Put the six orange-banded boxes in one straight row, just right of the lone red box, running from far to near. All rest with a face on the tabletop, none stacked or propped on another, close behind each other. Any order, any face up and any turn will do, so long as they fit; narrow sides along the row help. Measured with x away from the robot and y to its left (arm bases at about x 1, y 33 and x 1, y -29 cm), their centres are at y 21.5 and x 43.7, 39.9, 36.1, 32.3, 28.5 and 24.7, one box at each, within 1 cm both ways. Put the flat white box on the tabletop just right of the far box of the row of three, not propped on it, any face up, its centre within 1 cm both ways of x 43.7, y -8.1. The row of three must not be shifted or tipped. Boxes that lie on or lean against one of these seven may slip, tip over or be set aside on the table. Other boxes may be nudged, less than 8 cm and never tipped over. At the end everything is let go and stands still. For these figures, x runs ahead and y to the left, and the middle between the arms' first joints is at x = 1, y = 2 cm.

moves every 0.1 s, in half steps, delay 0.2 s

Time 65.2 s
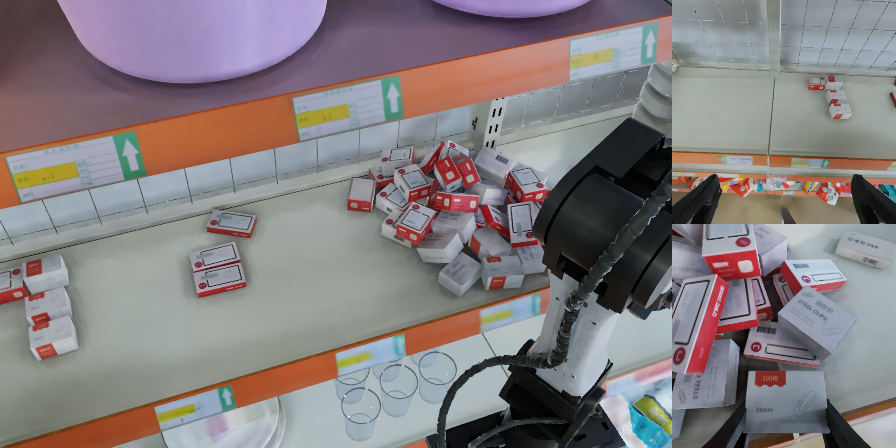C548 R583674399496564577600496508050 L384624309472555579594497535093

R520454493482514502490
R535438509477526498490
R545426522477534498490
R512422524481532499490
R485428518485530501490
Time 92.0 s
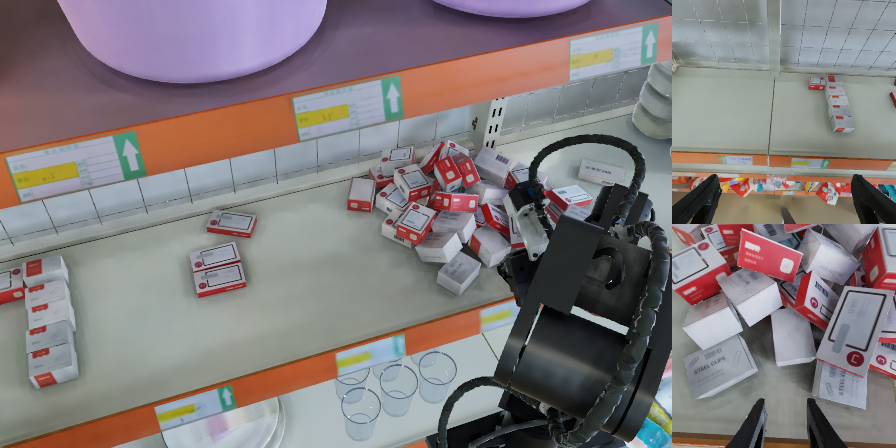C548 R556675392474569568593500536031 L384624309472555579594497535093

R501504498
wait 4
R500506504501498498500
R501514509503496497500
R499520513503494497500
R499522513503494497500
R497518518504494495500
R497514520506494496500
R493506523506494496500
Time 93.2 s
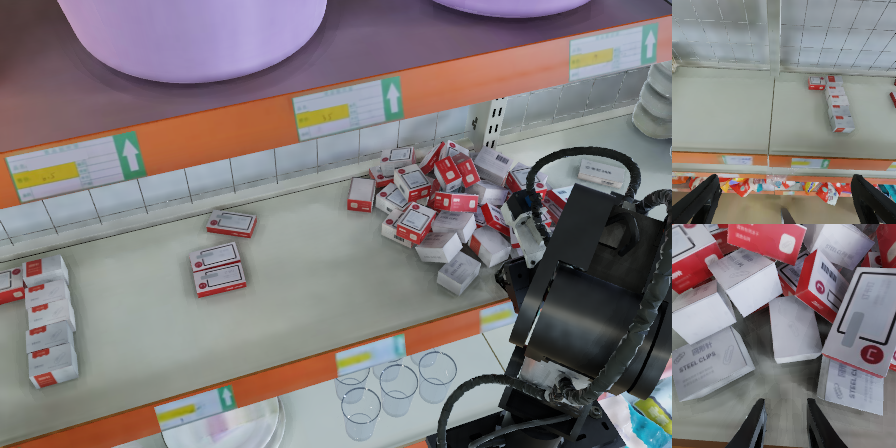C548 R556680392473570566593502536031 L384624309472555579594497535093

R492506521503496499500
R494500515
R498498510
R501496509
R502496507
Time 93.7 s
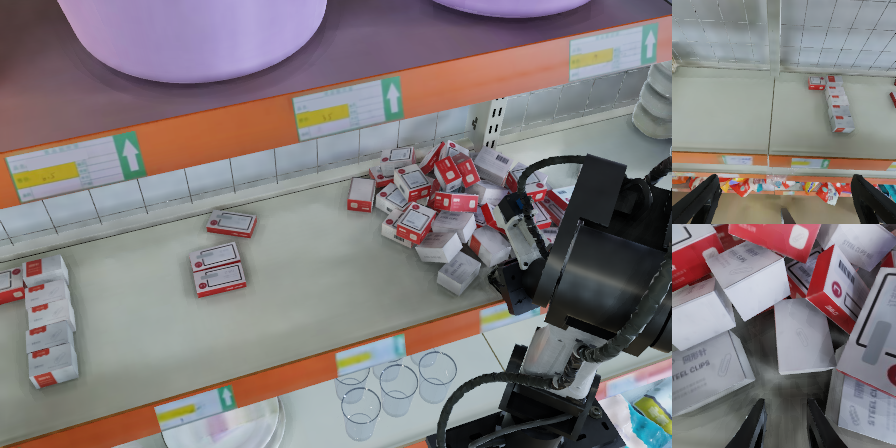C548 R555682395471569566592501540031 L384624309472555579594497535093

R500498504
R500498504
R500498504
R500498504
R505498508501500498506
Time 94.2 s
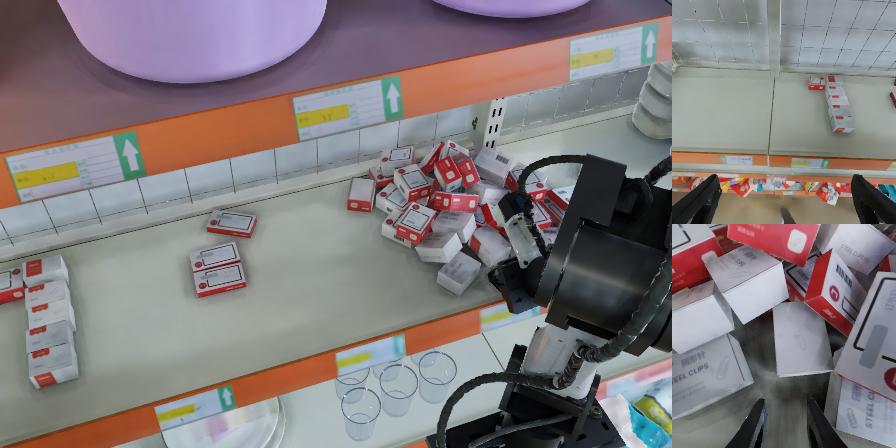C548 R554682395471569566592500539031 L384624309472555579594497535093

R509496510501500498506
R512496513501500498510
R513494516503498497507
R513494516503498497510
R512494518503498497507
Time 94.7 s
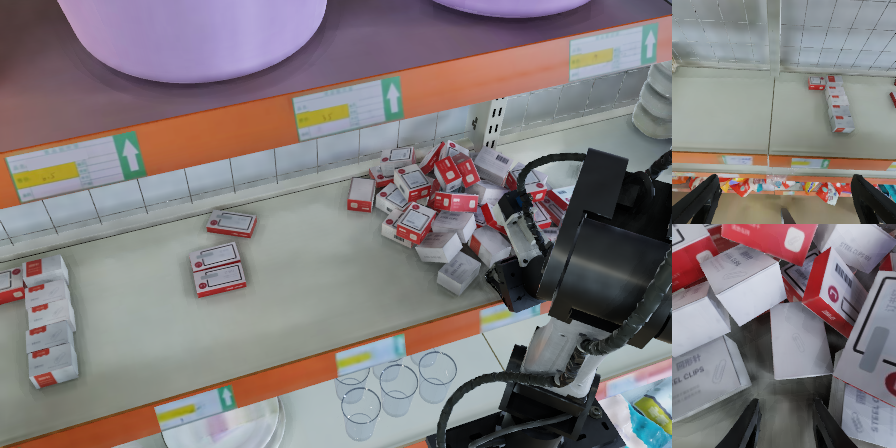C548 R555682396471570565592501539042 L384624309472555579594497535093

R511494517
R513494516
R511494511
R510494508
R508494507
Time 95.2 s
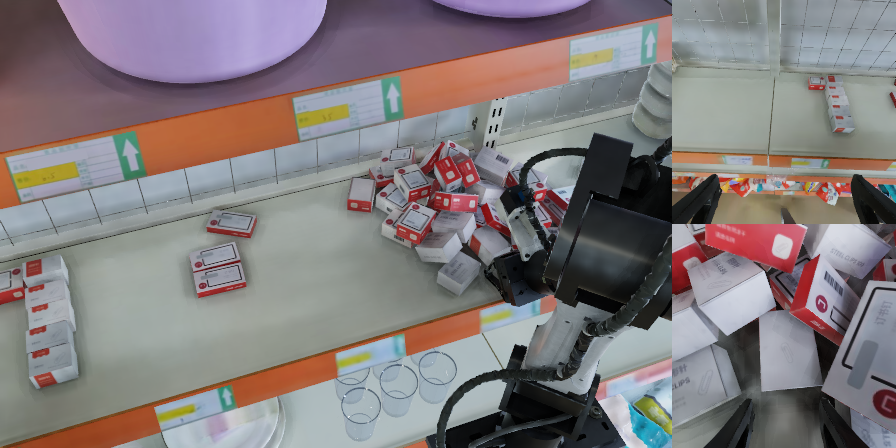C548 R556682398471570565592502540048 L384624309472555579594497535093

R508494507
R503494514503494497500
R498494521503492497500
R493494525503490497500
R490494526505490498500
R489494524505490498500
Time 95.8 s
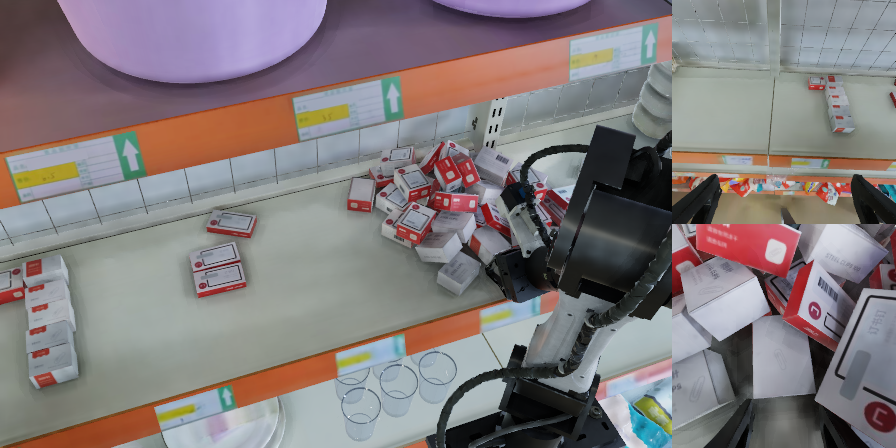C548 R556682400470571564591502541048 L384624309472555579594497535093

R491494522503492497500
R494494517503494499500
R498494512
R501494509
R500494506
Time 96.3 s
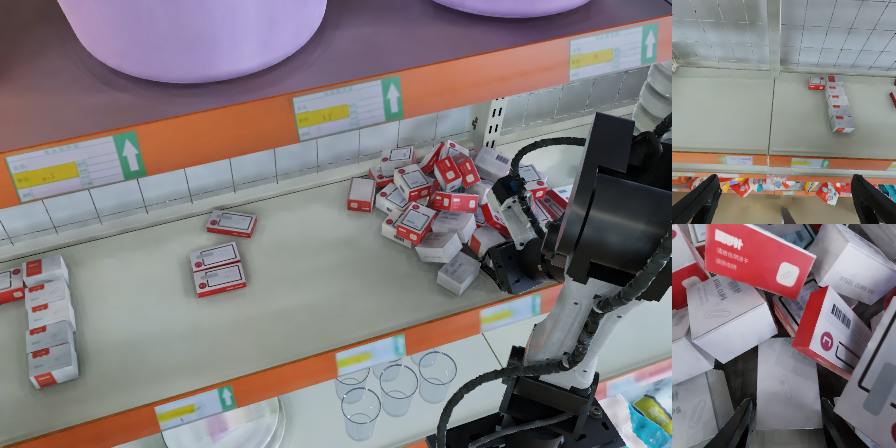C548 R554682402467570563589501545048 L384624309472555579594497535093

R500494506
R500494506
R500494506
R500496504
hold
hold
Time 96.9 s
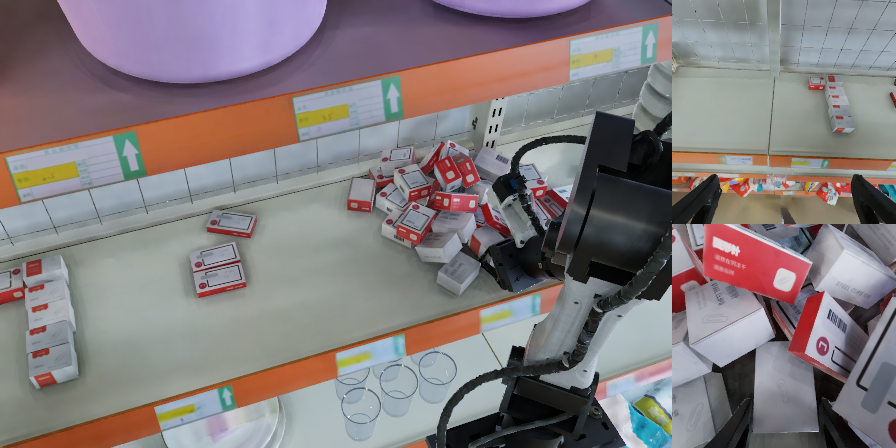C548 R554681403467570564589500545048 L384624309472555579594497535093

hold
hold
R498500499500500500476
R498500499500500500476
R498500499500500500487
R498502499500500500490
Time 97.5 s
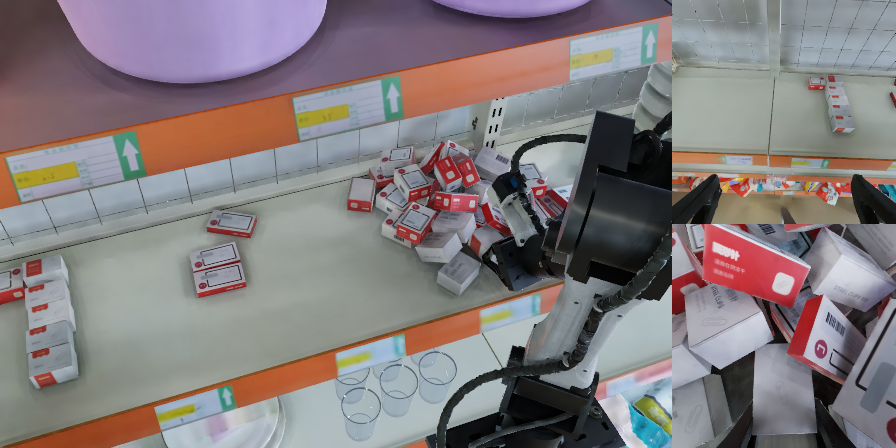C548 R554681403467570564589500545035 L384624309472555579594497535093

R498502499500500500490
R498502499500500500490
R505490487505498498490
R512480475510496495490
R515482461510496495490
R514490452504496500490
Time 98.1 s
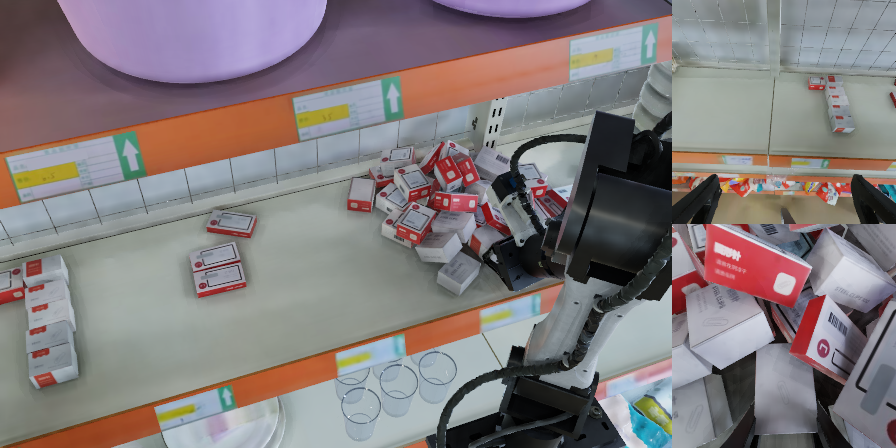C548 R555680403468569565589498546035 L384624309472555579594497535093

R507494447
R504494444494496504490
R499484448493498506490
R495476453491500507490
R483472455486500508490
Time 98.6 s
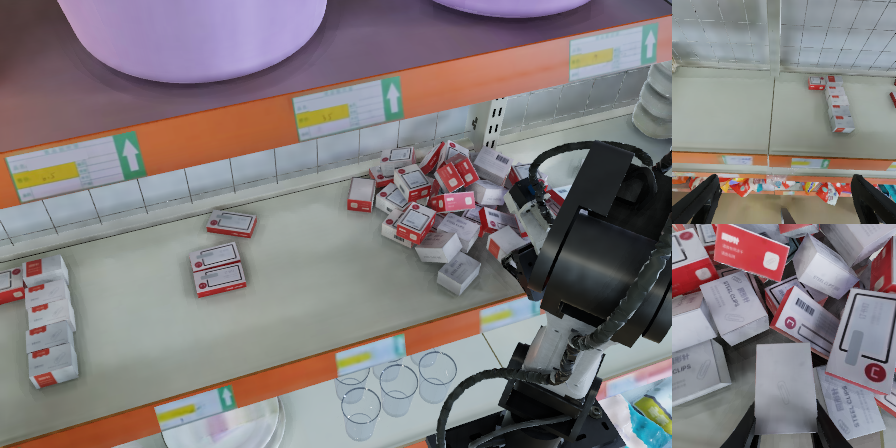C548 R560676397471567568589492545035 L384624309472555579594497535093

R476466456481502505490
R461454451481504505490
R449450444479506505490
R438452444481508505490
R435456447480510507490
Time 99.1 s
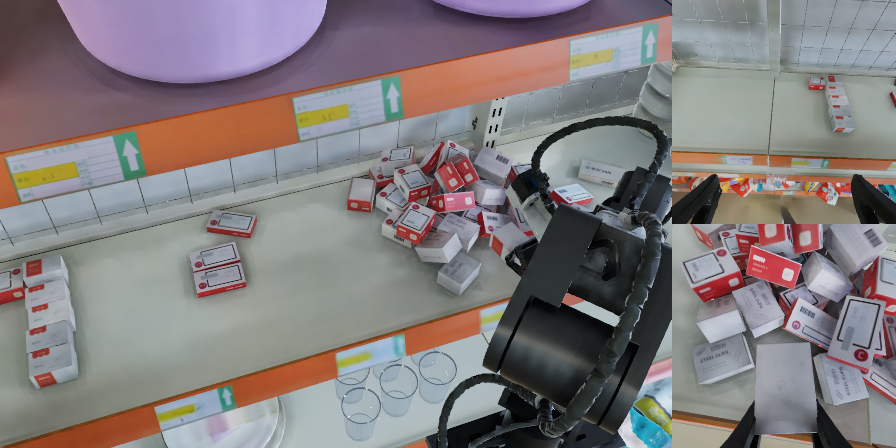C548 R556666391472569566588491547035 L384624309472555579594497535093

R443468459478514507490
R452474473481516505490
R456488496480520503490
R456492513480524501490
R435490524485526501490
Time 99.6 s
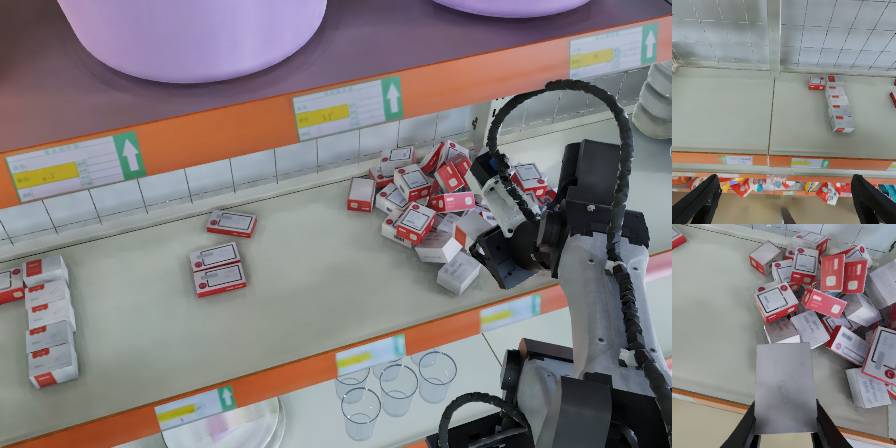C548 R541657386468572562585493552035 L384624309472555579594497535093

R418484535489528500490
R390480529494530500490
R374476522497532501490
R358478507501532503490
R351482496502534505490
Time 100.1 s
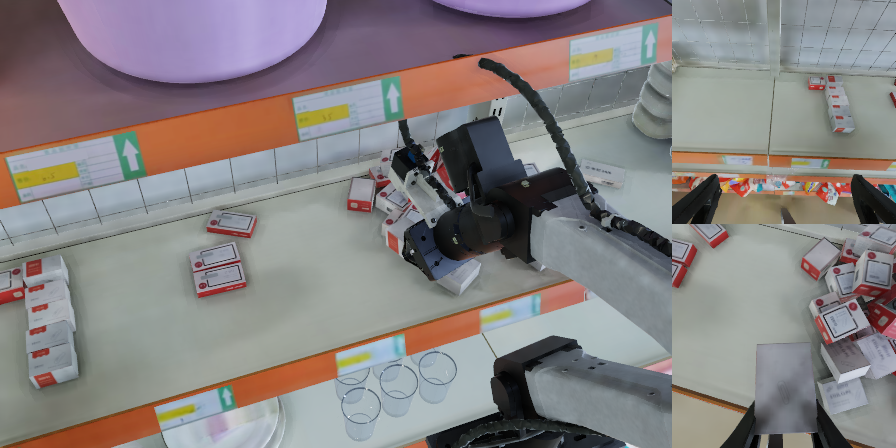C548 R515658385467581548582499558035 L384624309472555579594497535093

R355488483503536503490
R358492473504536501490
R357492471507538503490
R358500469507538503490
R365506465509538504490
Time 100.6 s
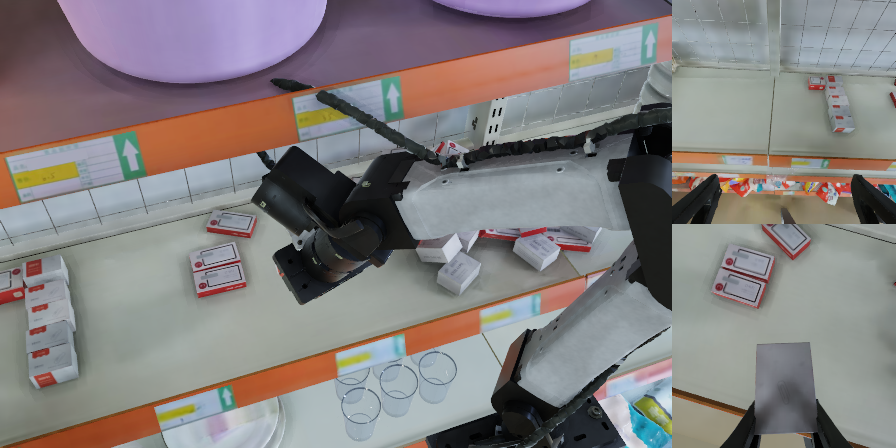C548 R480660375472585544583498556035 L384624309472555579594497535093

R369508460510536502490
R380508445510532502490
R384506434510528502490
R398510424511526500490
R407512424513524501490
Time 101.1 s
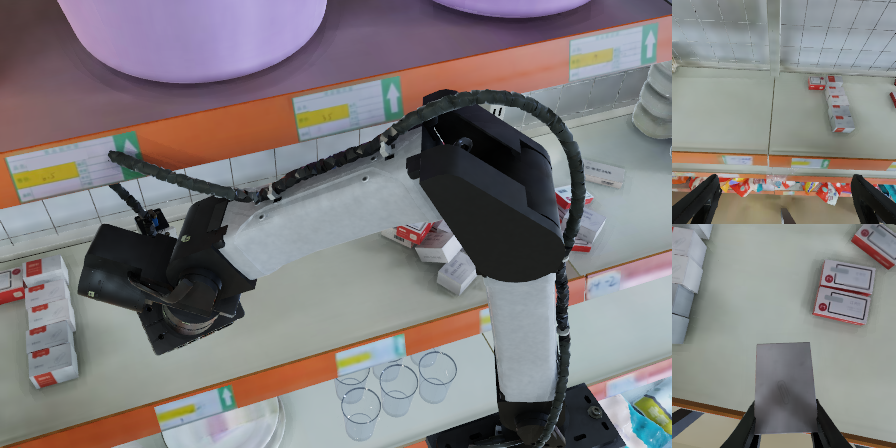C548 R446663359474585547588501548035 L384624309472555579594497535093

R420526439519526501490
R430536458523528502490
R445548487529530503490
R453552510533532504490
R471548525535528505490
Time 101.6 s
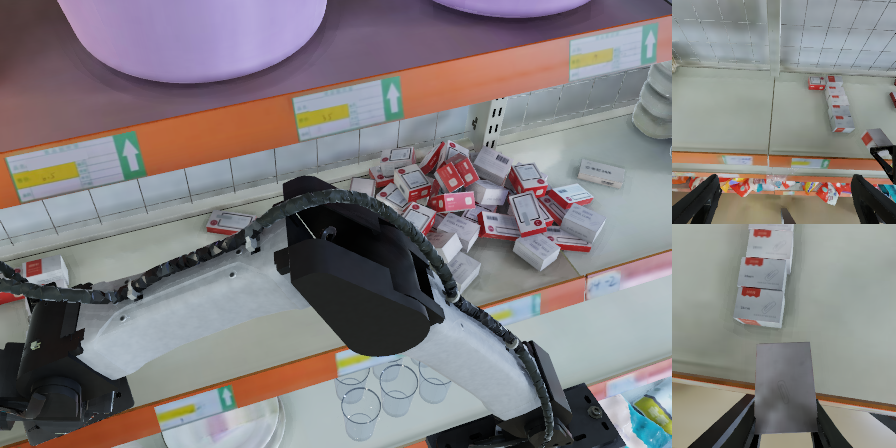C548 R421670340472581551591505542035 L384624309472555579594497535093

R478540530533522504490
R494524528530516501490
R496512522525510501490
R505504521520508497490
R511500521517508496490
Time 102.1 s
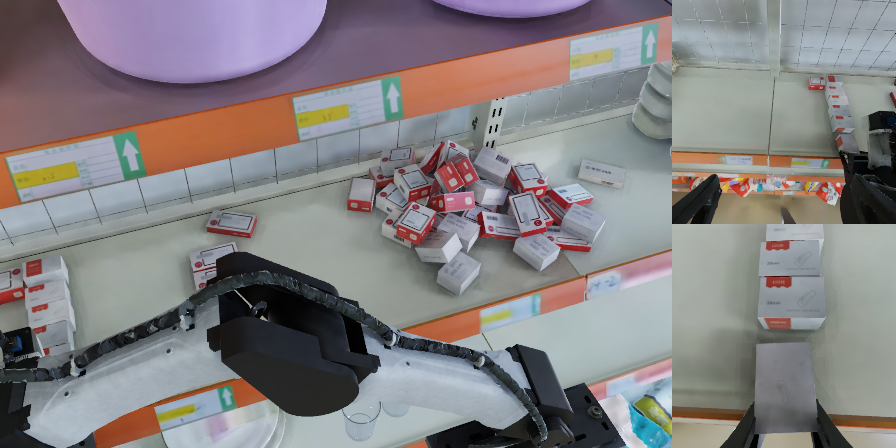C548 R414680340474574562594505534035 L384624309472555579594497535093

R511498521514506497490
R515496523515506495490
R517496524515506495490
R517496524515506495490
R516498521513506494490
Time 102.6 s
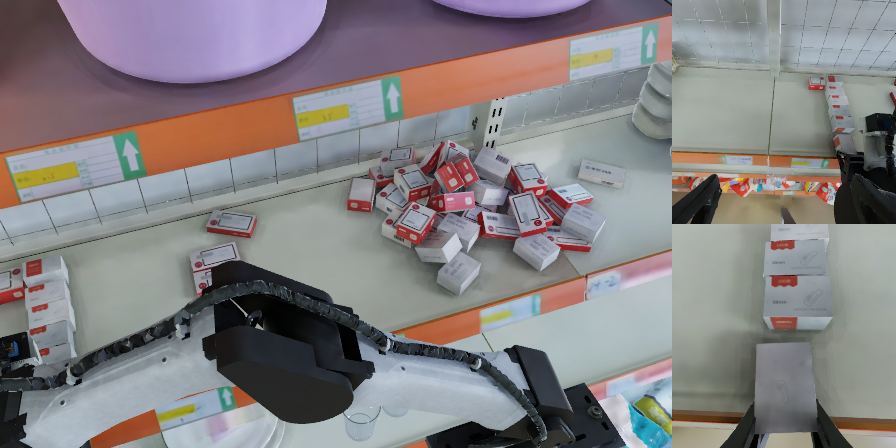C548 R413680340474573563594505533035 L384624309472555579594497535093

R513500516510504495490
R508504512508504497490
R504504506
R501502503
hold
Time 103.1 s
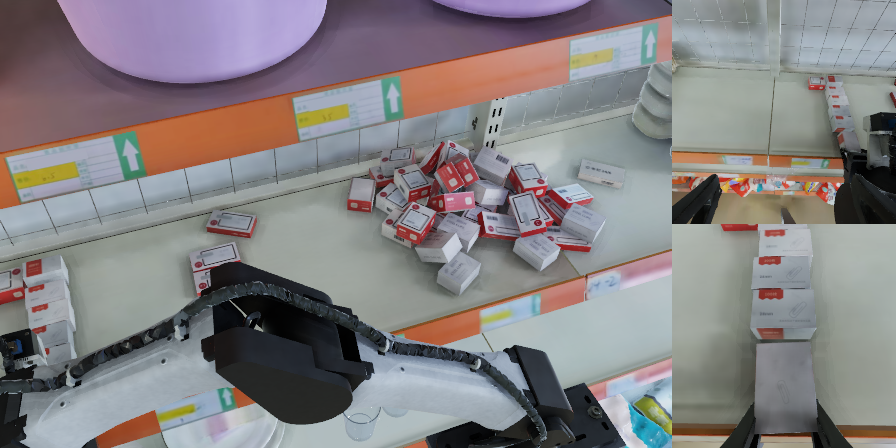C548 R415680343477570568595500531035 L384624309472555579594497535093

R496494500
R496494500
R496496499
R498498499
hold
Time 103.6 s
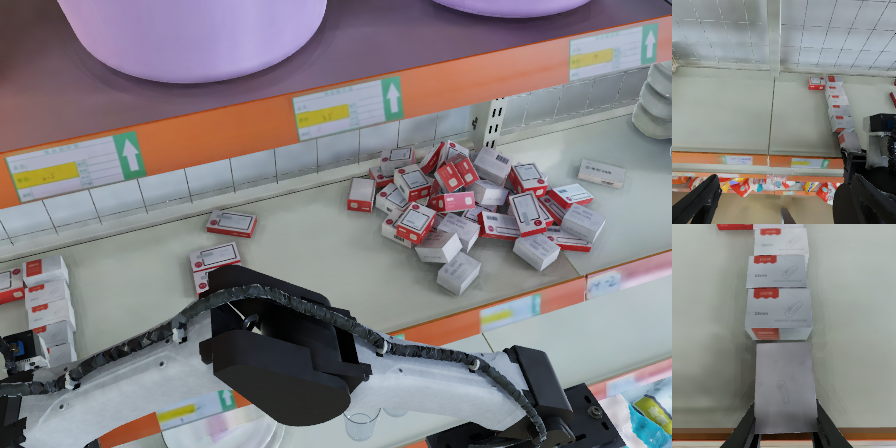C548 R415680343478569569595500531035 L384624309472555579594497535093

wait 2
R495504509497502501490
R492508516498504499490
R488512519
R490516520498506499490
R502520518500504496490
R504516512
R506512507
R505510504
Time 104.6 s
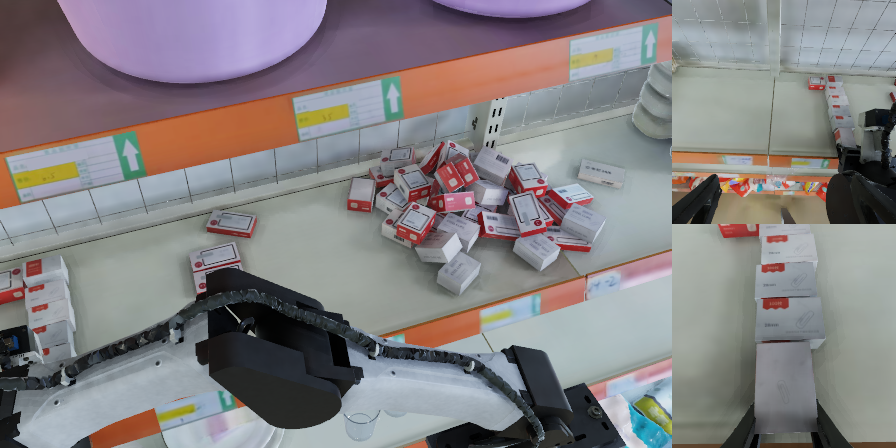C548 R413680345477569569596502529035 L384624309472555579594497535093

R505510504
R505510504
R505508504
R503506503
R501502503
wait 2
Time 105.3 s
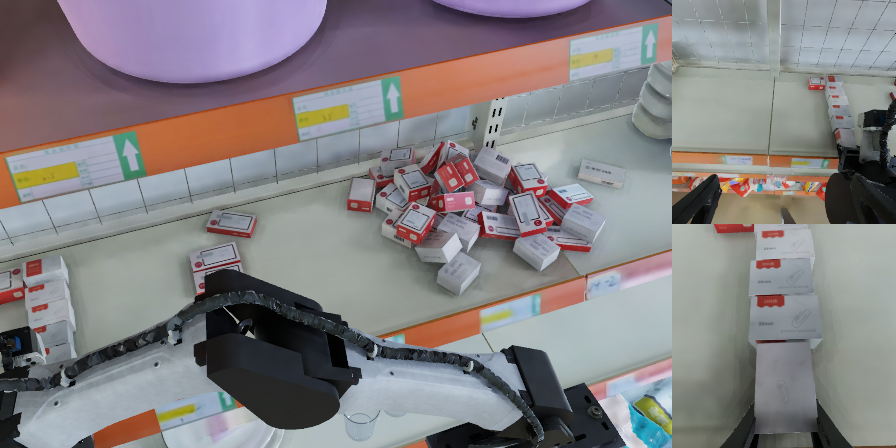C548 R413681345479569569596501529035 L384624309472555579594497535093

hold
hold
R500502500498500499520
R500502500498500499520
R500502500498500499514
R501504498
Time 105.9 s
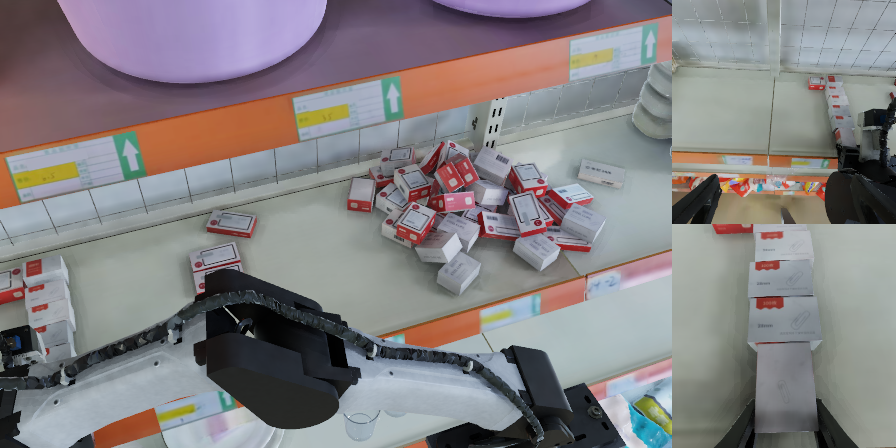C548 R413681345479569569596501529053 L384624309472555579594497535093

R501504498
R501504498
R501460485499498504500
R500414472498496510500
R503396475500496511500
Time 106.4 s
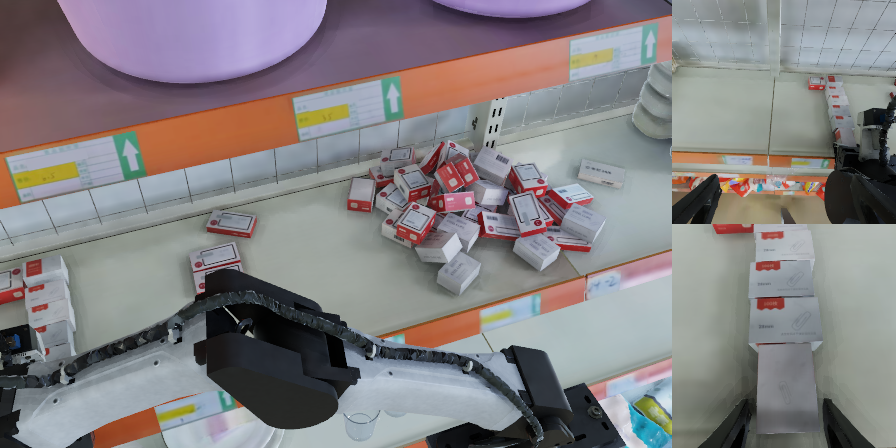C548 R413681345479570569596500529053 L384624309472555579594497535093

R503380482503496514500
R497376501502494522500
R494386521503494527500
R512394547499486525500
R522398564494478526500
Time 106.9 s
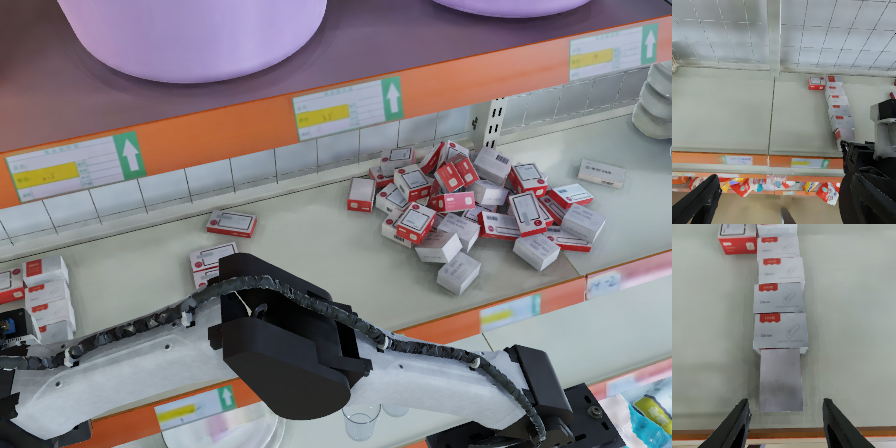C548 R416670345477569568595503530053 L384624309472555579594497535093

R551396597495472524500
R561388614496466526500
R578402614501464526500
R588420607507460522500
R598442596512458518500
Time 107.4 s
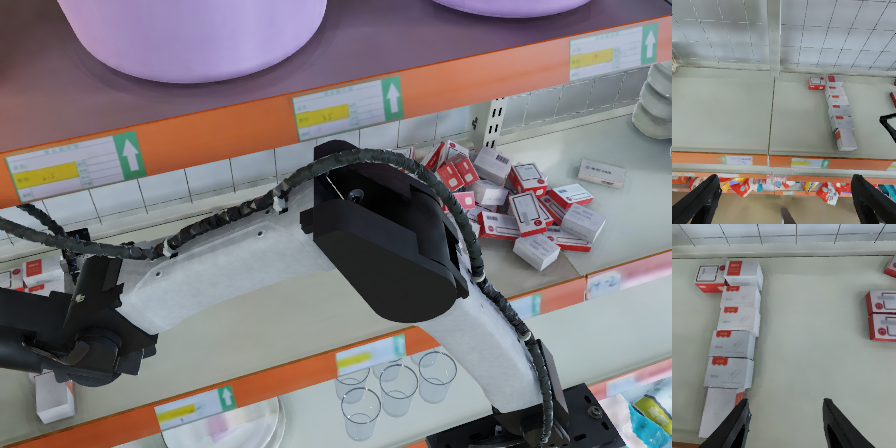C548 R434658366468571562592508539053 L384624309472555579594497535093

R603454589516456515500
R606448588518456514500
R604438587520456514500
R603430584524456516500
R605430579527456515500
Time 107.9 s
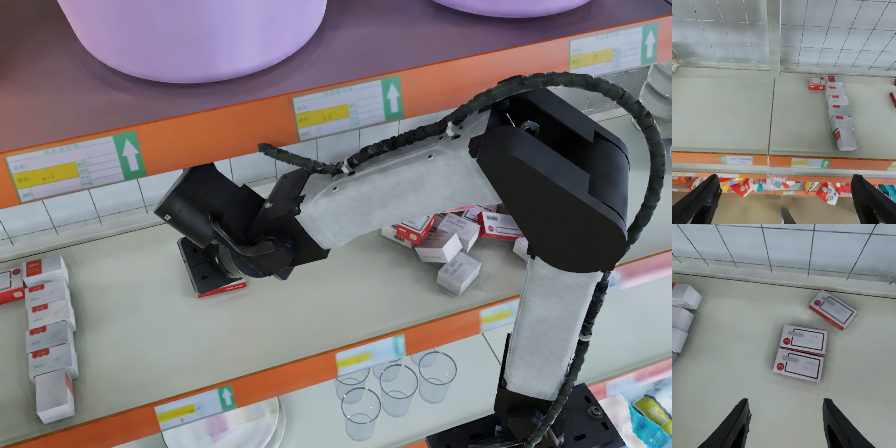C548 R464656388459570558585507552053 L384624309472555579594497535093

R608432570530456511506
R610432564534456511506
R615438553535458509508
R620444544533460508505
R622460540529464509507
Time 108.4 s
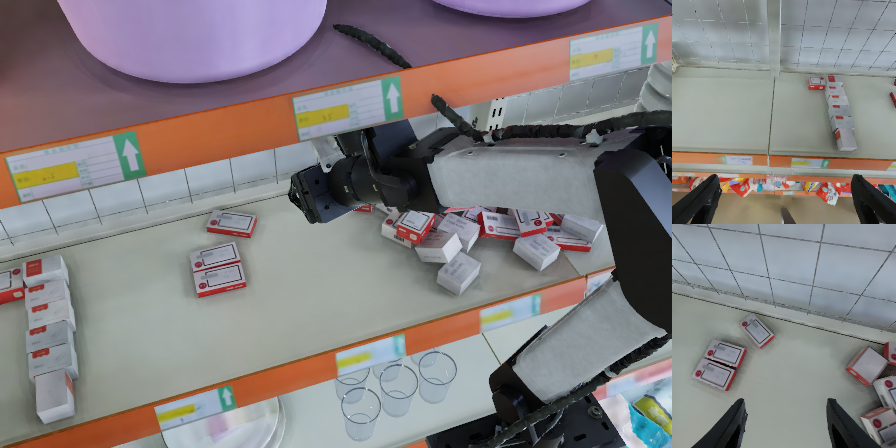C548 R495647408451563561580504560061 L384624309472555579594497535093

R623478537524466509505
R627484527522472509507
R631482522524476511500
R633474521525480512506
R637464527530482511500
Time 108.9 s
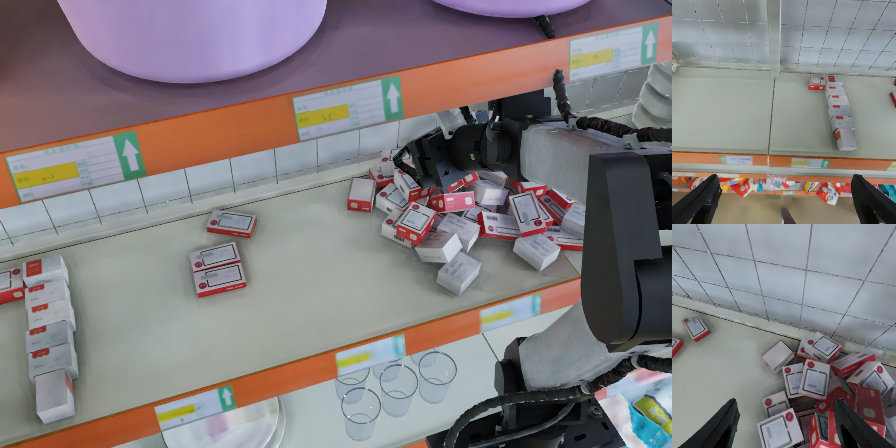C548 R531647420449557565580504560071 L384624309472555579594497535093

R638470532531484510507
R640480530529486509505
R638496532527488508506
R637506533526488506500
R631522533525488503500
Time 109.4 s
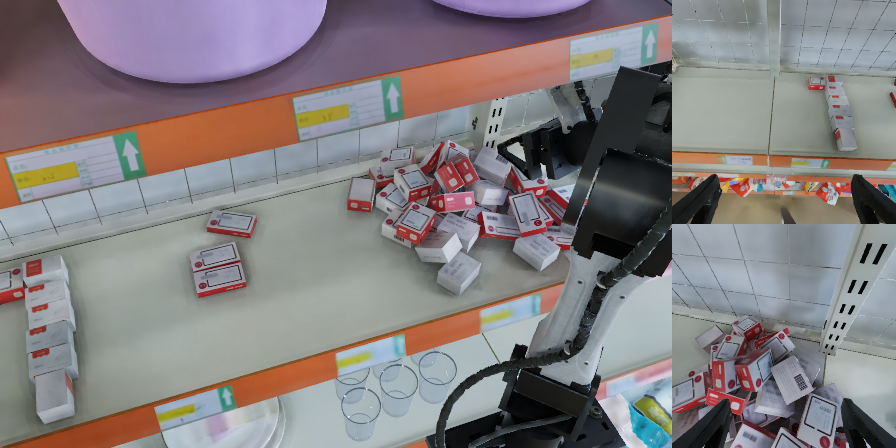C548 R568648428450548572584506555081 L384624309472555579594497535093

R626532535523488500500
R608544531520486499500
R592550529519486496500
R570552525513486494500
R556554522509488493500
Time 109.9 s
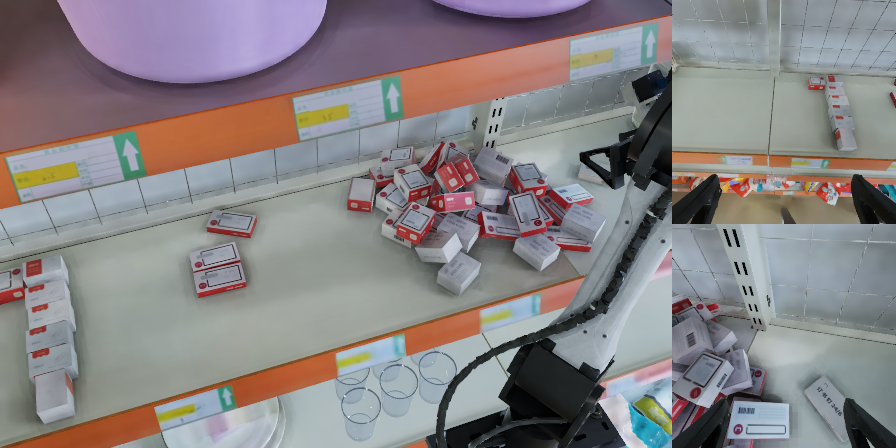C548 R599661436450544574584503554082 L384624309472555579594497535093

R533546521506490496500
R517540524501492496500
R501526520501494498500
R493514519
R491502512
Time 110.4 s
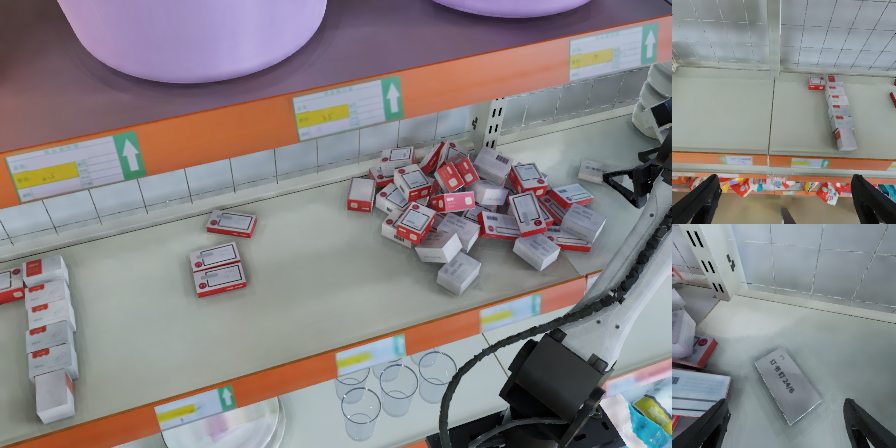C548 R609674441450547573583501556082 L384624309472555579594497535093

R489494511504496500500
R488492510504494500500
R488492510504494500500
R488492510506494500500
R484494507504494500500
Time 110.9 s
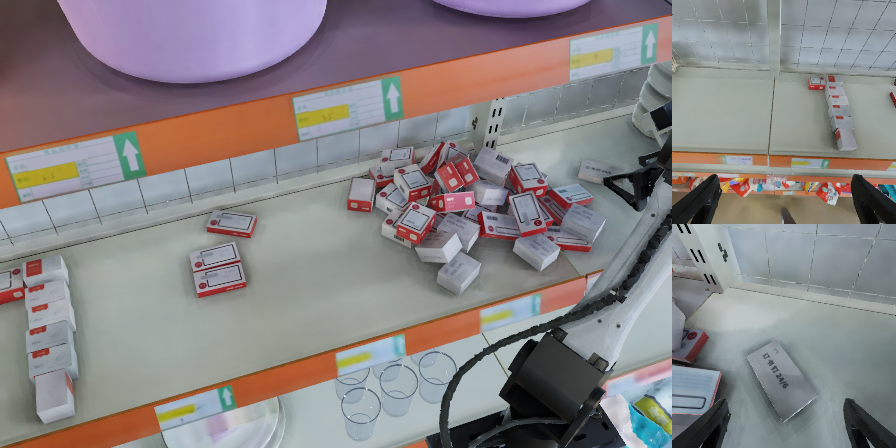C548 R610675441450548573583501556082 L384624309472555579594497535093

R484494507504496501500
R490494505
R493494502
R497494501
R498494499
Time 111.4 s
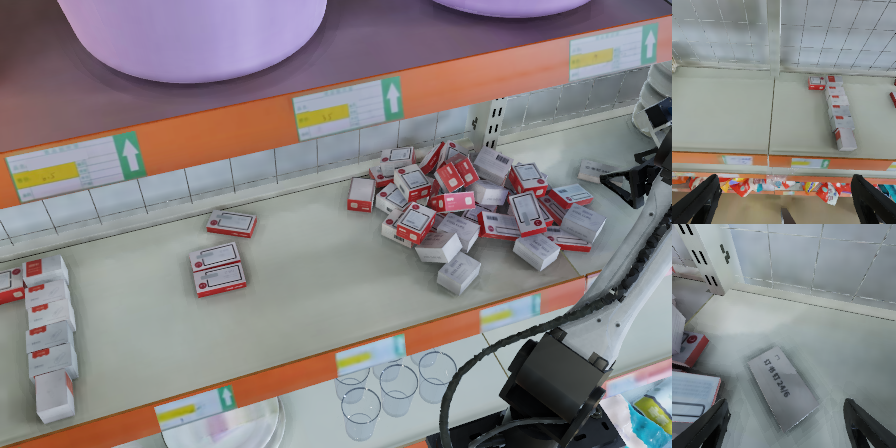C548 R608675442449548572582500558082 L384624309472555579594497535093

R498496499
hold
hold
hold
hold
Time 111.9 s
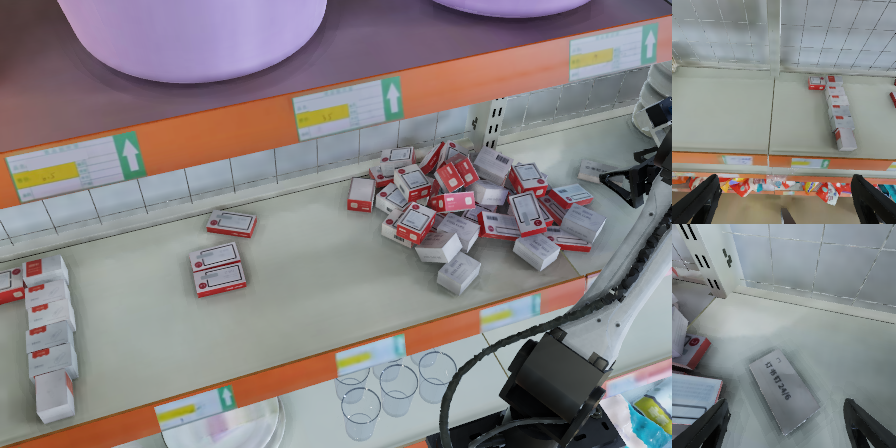C548 R608675442448546572581501558082 L384624309472555579594497535093

hold
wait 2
R496506509503500499500
R492514521503502497500
R485524527
R480532531
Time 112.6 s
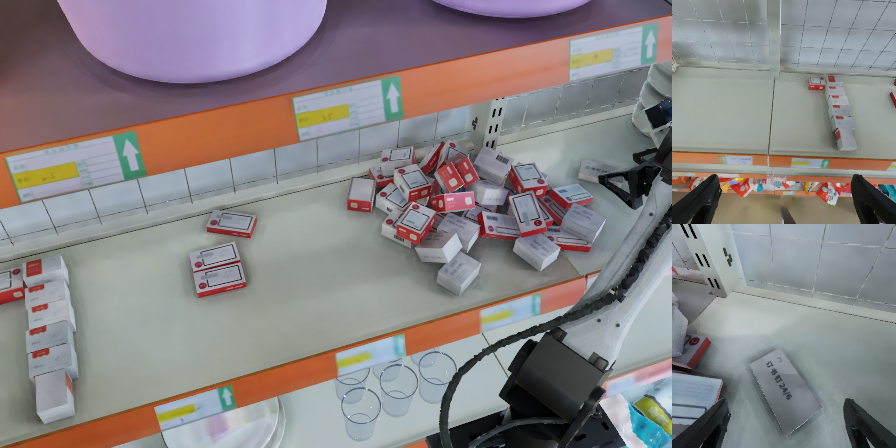C548 R608676442449546573582500558082 L384624309472555579594497535093

R483534528500500500500
R486538518
R494536510
R497530503495502502500
R500522504
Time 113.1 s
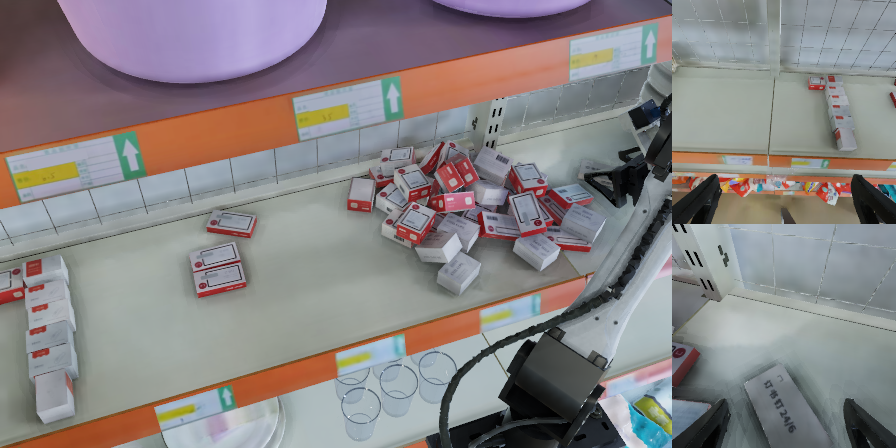C548 R604679446448545573581498558082 L384624309472555579594497535093

R499518504
R499518502
R499518502
R499516502
R501510503
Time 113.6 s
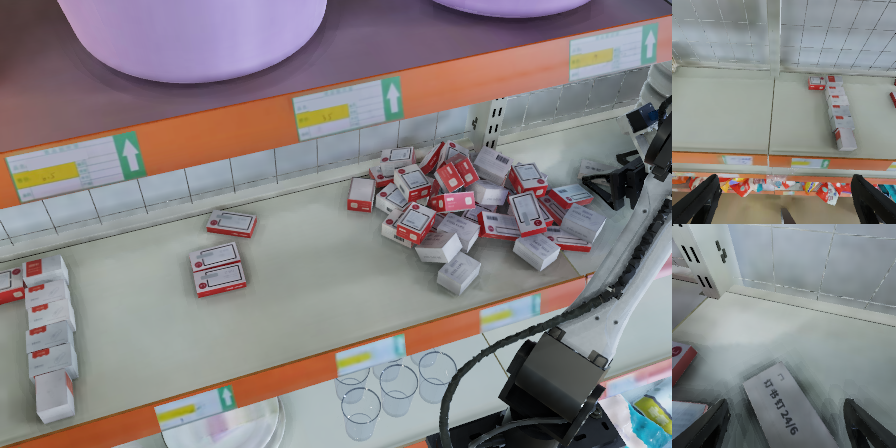C548 R604680446448545573581499558082 L384624309472555579594497535093

R503504503
R505500504
R504500501
R504500501
hold
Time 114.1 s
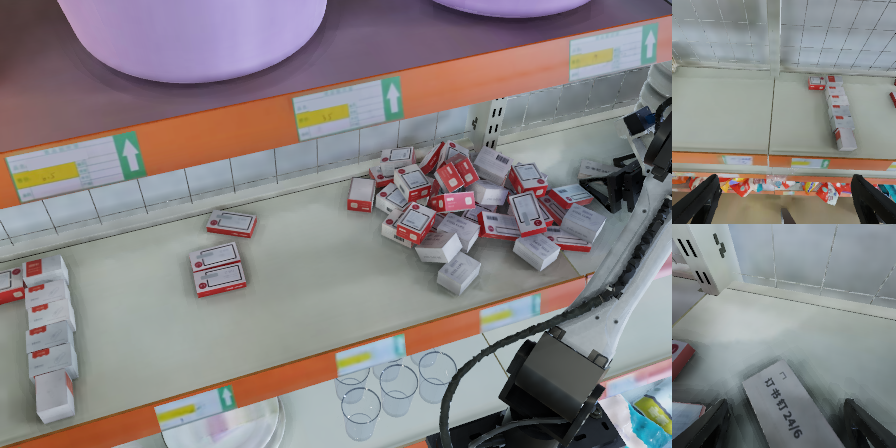C548 R604681447448545573581500558082 L384624309472555579594497535093

hold
hold
R500500500500500500473
R500500500500500500473
R500502500500500500486
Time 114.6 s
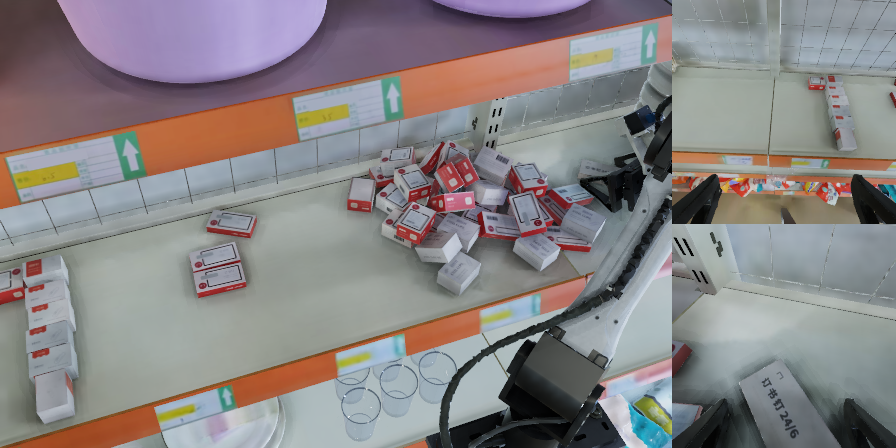C548 R604681447449546573582500558070 L384624309472555579594497535093

hold
hold
hold
R500500500500500500493
R500500500500500500493
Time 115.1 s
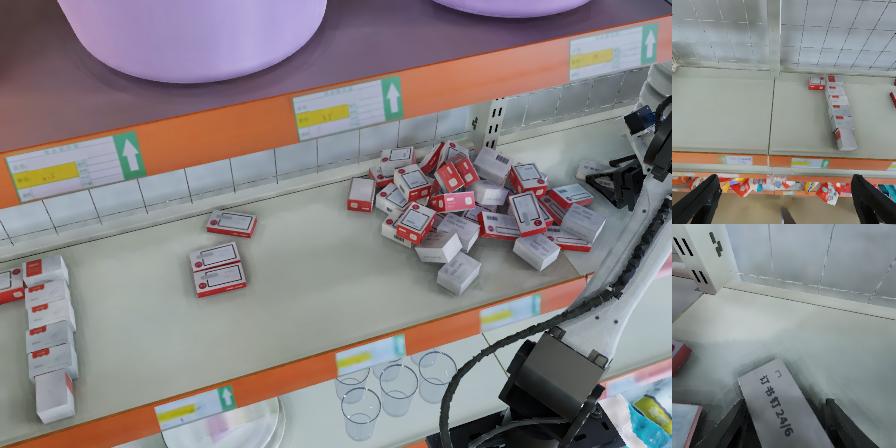C548 R604681447449546573582500558056 L384624309472555579594497535093

hold
hold
hold
hold
R500500500500500500494
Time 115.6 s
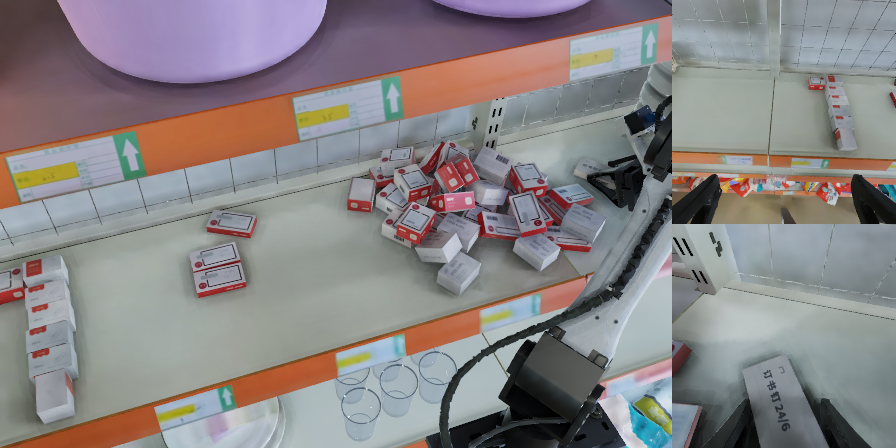C548 R604681447449546573582500558050 L384624309472555579594497535093

R500500500500500500494
hold
hold
hold
hold
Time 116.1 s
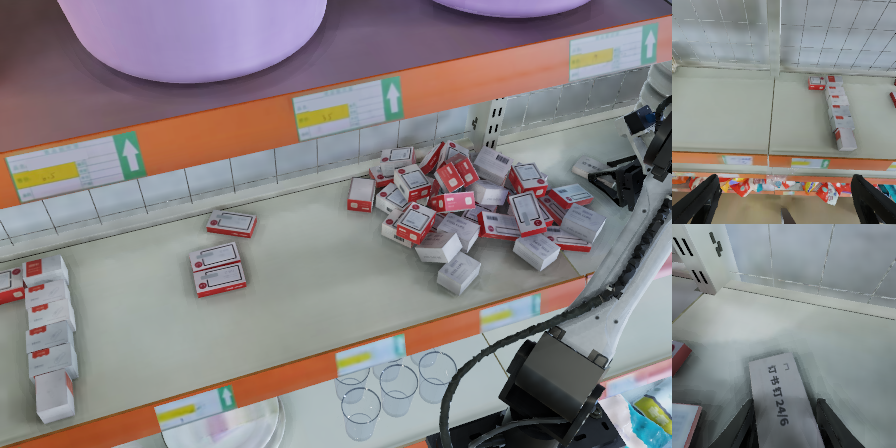C548 R604681447449546573582500558045 L384624309472555579594497535093

R498500499500500500493
R500500500500500500493
hold
hold
hold
